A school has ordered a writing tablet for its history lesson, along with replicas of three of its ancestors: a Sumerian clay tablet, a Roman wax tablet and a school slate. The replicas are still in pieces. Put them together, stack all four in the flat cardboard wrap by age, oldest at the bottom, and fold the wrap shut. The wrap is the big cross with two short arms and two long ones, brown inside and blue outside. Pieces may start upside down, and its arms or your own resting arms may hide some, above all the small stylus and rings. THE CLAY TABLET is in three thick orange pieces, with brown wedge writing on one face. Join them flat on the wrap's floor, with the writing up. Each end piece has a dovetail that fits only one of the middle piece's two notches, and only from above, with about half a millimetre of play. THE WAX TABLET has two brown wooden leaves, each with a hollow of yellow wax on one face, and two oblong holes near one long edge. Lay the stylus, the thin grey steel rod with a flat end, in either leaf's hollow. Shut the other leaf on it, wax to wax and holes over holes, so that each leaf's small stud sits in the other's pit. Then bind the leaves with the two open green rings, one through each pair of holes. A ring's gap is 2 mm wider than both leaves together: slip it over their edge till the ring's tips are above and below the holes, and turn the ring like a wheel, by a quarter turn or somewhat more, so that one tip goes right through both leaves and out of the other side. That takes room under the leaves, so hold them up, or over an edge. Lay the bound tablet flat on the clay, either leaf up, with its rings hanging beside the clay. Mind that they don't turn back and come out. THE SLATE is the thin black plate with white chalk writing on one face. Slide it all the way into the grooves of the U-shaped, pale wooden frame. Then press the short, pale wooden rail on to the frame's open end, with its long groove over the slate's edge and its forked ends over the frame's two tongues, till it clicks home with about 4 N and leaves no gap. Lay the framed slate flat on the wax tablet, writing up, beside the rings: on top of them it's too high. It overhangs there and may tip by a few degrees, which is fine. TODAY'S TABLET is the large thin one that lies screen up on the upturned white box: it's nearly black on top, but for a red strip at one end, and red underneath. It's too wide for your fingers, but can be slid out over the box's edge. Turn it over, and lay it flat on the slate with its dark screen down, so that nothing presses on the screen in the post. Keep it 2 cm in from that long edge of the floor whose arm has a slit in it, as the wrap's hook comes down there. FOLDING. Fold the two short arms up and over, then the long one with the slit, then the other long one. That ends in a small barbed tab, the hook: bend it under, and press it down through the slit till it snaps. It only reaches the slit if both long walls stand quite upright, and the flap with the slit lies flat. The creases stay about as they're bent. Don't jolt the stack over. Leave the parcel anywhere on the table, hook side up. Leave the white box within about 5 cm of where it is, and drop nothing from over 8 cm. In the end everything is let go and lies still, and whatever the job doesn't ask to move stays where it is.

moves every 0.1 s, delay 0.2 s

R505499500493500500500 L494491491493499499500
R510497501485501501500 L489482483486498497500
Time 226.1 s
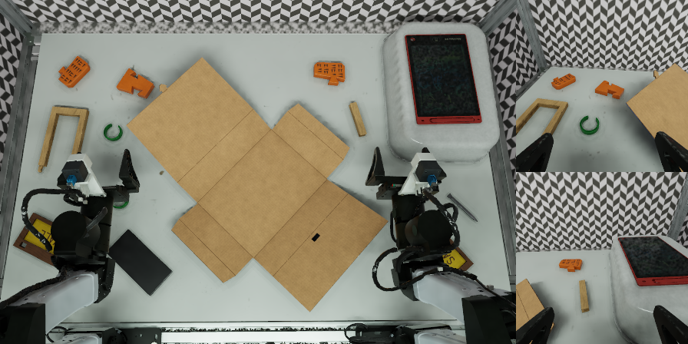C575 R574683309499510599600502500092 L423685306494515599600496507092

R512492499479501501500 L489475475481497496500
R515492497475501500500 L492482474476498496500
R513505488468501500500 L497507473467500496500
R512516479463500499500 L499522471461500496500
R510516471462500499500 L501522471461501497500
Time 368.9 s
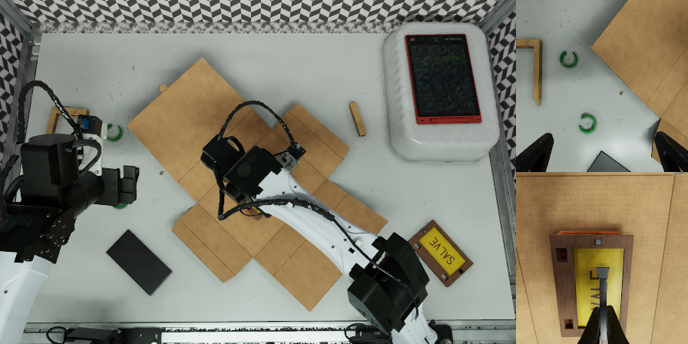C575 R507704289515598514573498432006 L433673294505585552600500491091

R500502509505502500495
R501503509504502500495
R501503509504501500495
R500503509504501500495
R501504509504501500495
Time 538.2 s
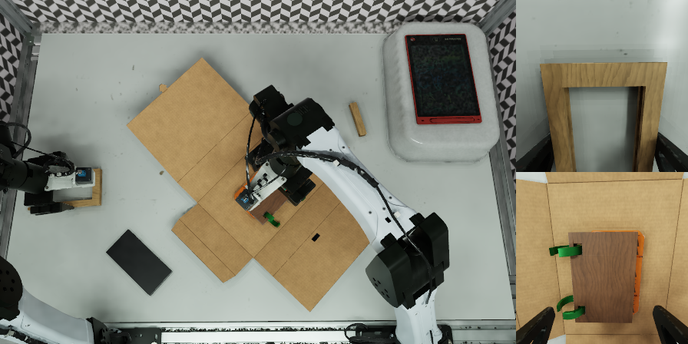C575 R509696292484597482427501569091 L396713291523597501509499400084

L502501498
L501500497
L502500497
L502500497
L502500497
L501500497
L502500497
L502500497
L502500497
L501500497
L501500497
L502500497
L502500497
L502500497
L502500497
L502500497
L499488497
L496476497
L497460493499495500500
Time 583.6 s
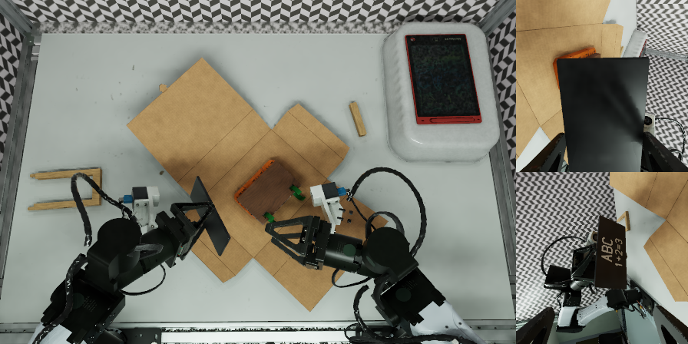C575 R506665262403512523509598485091 L480674273570546555528412538068

R494480485503493513500 L515459498517508483490
R491482488504494509500 L512462496515507484490
R489485490504495507500 L511465495515507485490
R488489492503496505500 L510466494514507486490
R488491494503497504500 L510465493515507486490
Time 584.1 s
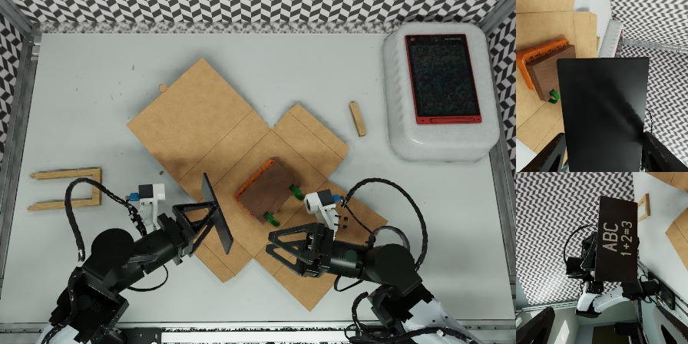C575 R504663258402500517497599484091 L483670273577530556517405527068

R489490496503498504500 L509466493514507487490
R492489498504499504500 L508468494513506489490
R495487499504499504500 L507469495511506490490
R496486499504499504500 L506471496510505492490
R496486498504499504500 L506474495508505493490
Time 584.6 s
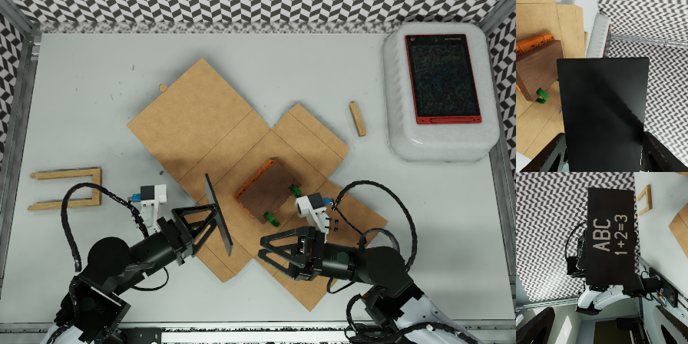C575 R502664257401500516497598483091 L484668272580521556511403521068

R496487498504499504500 L506477495508505494490
R496488498504499504500 L505477495508505494490
R497488498504499503500 L505477496508505494490
R497489498504498503500 L505478495507505494490
R497489497503498503500 L505478495507505494490
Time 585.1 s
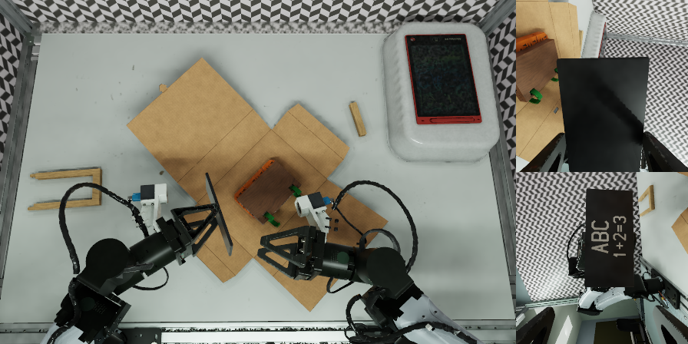C575 R502663257401498516496598483091 L484667272581519555510402519068

R497489497503498503500 L505479495507504494490
R497489497504498503500 L505479496507504495490
R497489497504498503500 L505479496507504495490
R497489497504498503500 L504478497507504495490
R497490497504498502500 L504478497507504495490
R497490497504498502500 L505478496507504495490
R497490497504498502500 L505478496507504495490
R497490497504498502500 L505478496507504495490
R497490497504498502500 L504478497507504495490
R497491497503498502500 L504478497507504495490
R498493497503499502500 L505478496507504495490
R498495497 L505478496507504495490
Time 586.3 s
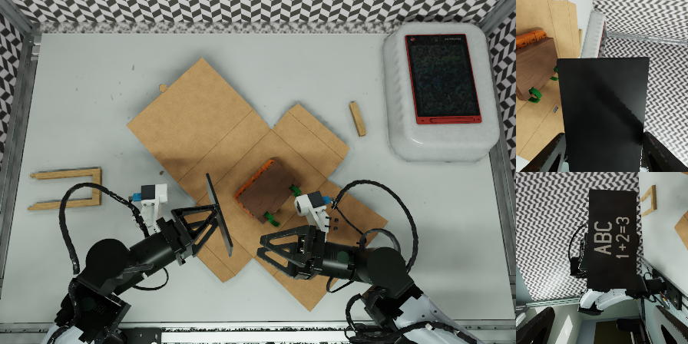C575 R501662257401497516495599484091 L484667272581519555510402520068

R499496498 L505478496507504495490
R500496499 L504478497507504495490
R500496499 L504478497507504495490
R500497499 L505478496507504495490
R500497500 L505478496507504495490
R500497500 L505478496507504495490
R500497499 L504478497507504495490
R500497499 L504478497507504495490
R500497500 L505478496507504495490
R500497499 L505478496507504495490
R500497499 L505478496507504495490
R500497500 L504478497507504495490
R500500500500500500500 L500500500500500500490
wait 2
L502494500
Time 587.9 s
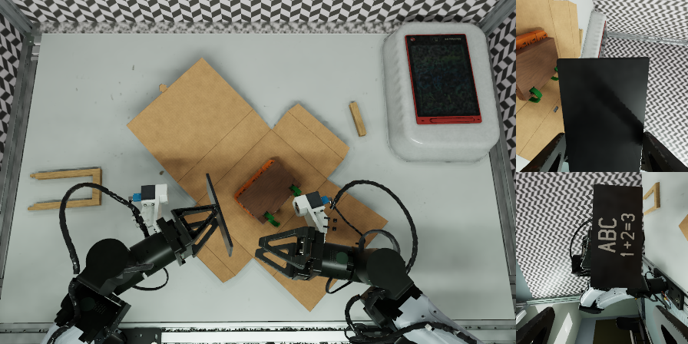C575 R501661257401497515494599485091 L484668272581521555511403521068

L502490500504502498490
L504483499506503496490
L507472497509505493490
L508466496511506492490
L508467496511506492490
L506470497510505493490
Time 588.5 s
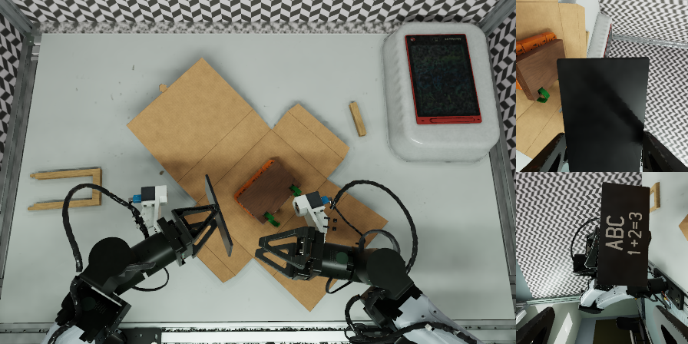C575 R501661257401497515494599485091 L484669272580521555511403522068

L505473497509504494490
L505475497508504494490
L505476497508504495490
L505476497508504495490
L505476497507504495490
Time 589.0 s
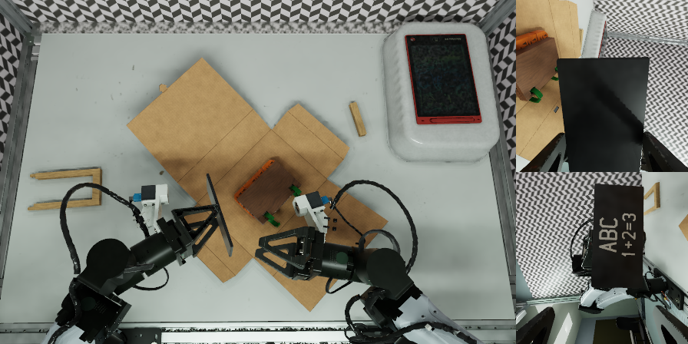C575 R501661257401497515494599485091 L484667272581519555510402520068

L505477497507504495490
L505477497507504495490
L505477497507504495490
L505476497507504495490
L504477497507504495490
L504478498507503495490
L504478499507503495490
L503480499506502496490
L503481499506502496490
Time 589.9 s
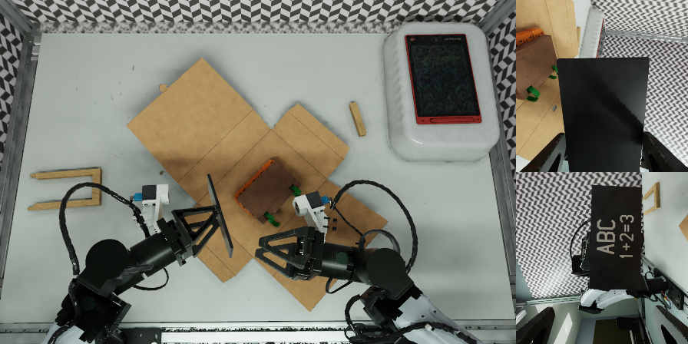C575 R501661257401497515494599485091 L485666271582517554509402518068

L503482499505502496490
L503482499505502496490
L503482499505502496490
L503482499505502496490
L502482499505502496490
L502482499505502496490
L502483499505502497490
L503485499505502497490
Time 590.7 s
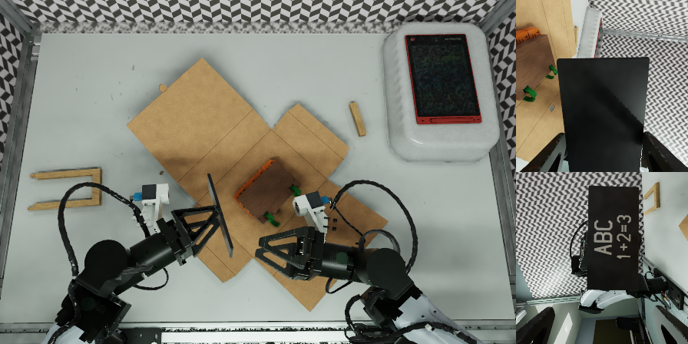C575 R501661257401497515494599485091 L485665271583516554508402517068

L502485499504501497490
L502486500504501497490
L502486500504501498490
L502487500504501498490
L502487500504501498490
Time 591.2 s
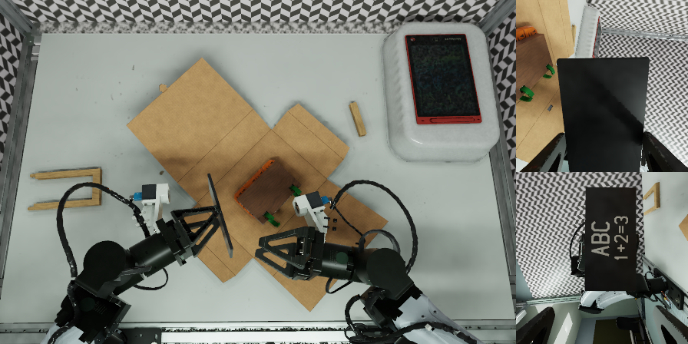C575 R501661257401496515494599485091 L485664271583515554507402516068

L501487501504501498490
L501487501504501498490
L502487500504501498490
L502487500504501498490
L502487500504501498490
L501487501504501498490
L502487500504501498490
L502487500504501498490
R500498500501500501500 L502487500504501498490
R500497500 L501487501504501498490
R500497500 L501487501504501498490
R500498500 L502487500504501498490
R500498500 L502488500504501498490
R500498500 L502488500504501498490
R500498500 L501488500503501498490
L501489500503501498490
L502489500503501498490
L502490500503501498490
L502489500503501498490
L501490500503501498490
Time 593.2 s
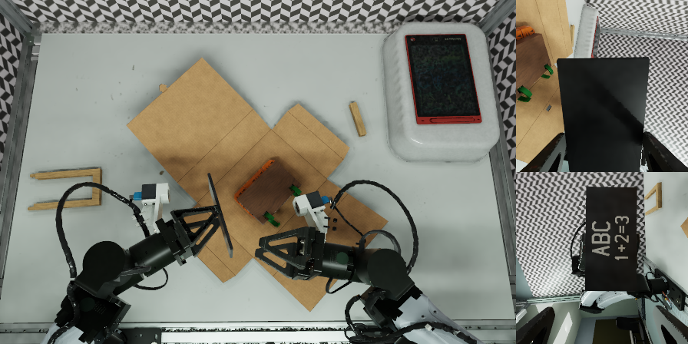C575 R501660257401496515493599486091 L485664271583514554507401516068

L502490500503501498490
L502490500503501498490
L502490500503501499490
L501491500503501499490
L501491500
L501491500
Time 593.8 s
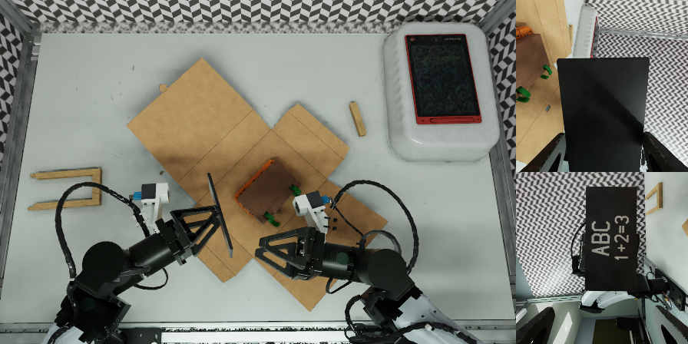C575 R501660257401495515493599486091 L485663271583514554507401515068

L502491500
L502491499
L502491499
L501491500
L501491500
L501491500
L502491499502501499490
L502491499
L502491500502501499490
L501492500
L501492500
L501493500
L501493500
L501493500
L501493500
L501493500
L501494500
L501495499
L501495499
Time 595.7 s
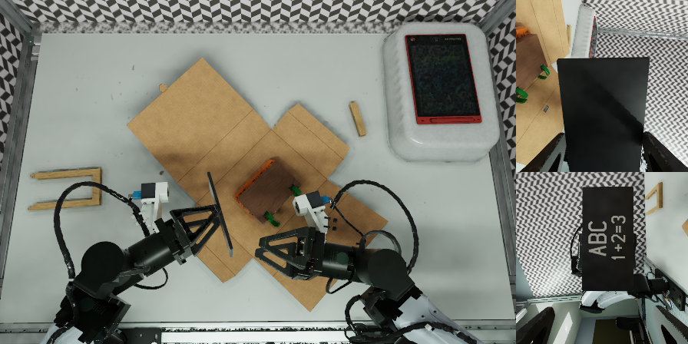C575 R501660257401495515493599486091 L485662271583513554506401514067

L501495499
L501495499
L501496499
L501497499
hold
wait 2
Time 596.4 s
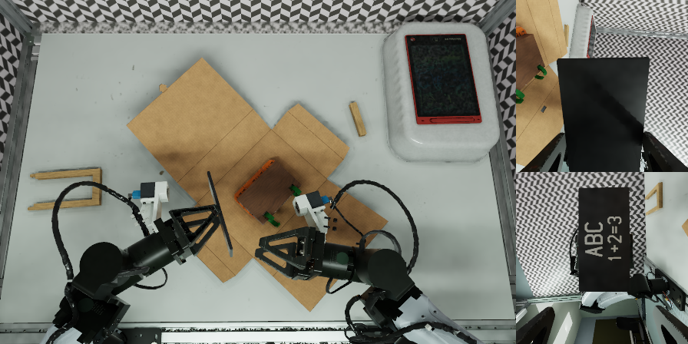C575 R501660257401495515493599486091 L485661271584512554506401513067

R491500502
R483500503
R483499504
R486495506
R488493507503502502500
R488493506503502501500
R489495505503502501500
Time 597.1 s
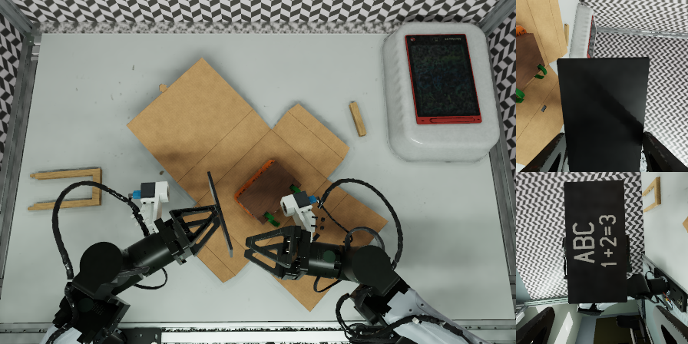C575 R495662257401497513495599484091 L486661271584512553506401514067

R492495504503502501500
R493497505503502501500
R492497505503502501500
R492495505503502501500
R493495504503502501500
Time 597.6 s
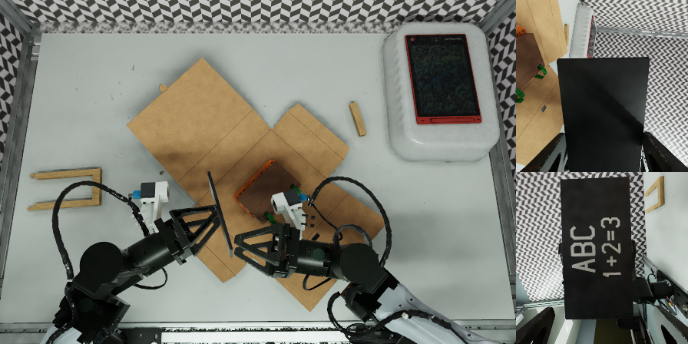C575 R491661258401497514495598483091 L486661271584512553506401514067

R496495504503502501500
R499497503503501501500
R500497503503501501500
R500497502503501501500
R500496502503501501500
